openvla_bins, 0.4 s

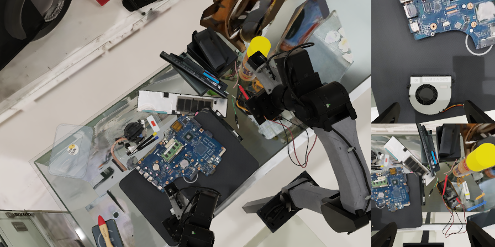R 190 -72 880, -28 -13 95, 79 -60 15, 92. L -2 261 1027, -17 -1 99, 85 -51 14, 85. Camera 1133, 0 -26 -97

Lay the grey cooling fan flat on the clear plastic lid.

128 128 128 128 128 128 255 126 131 135 128 126 130 238
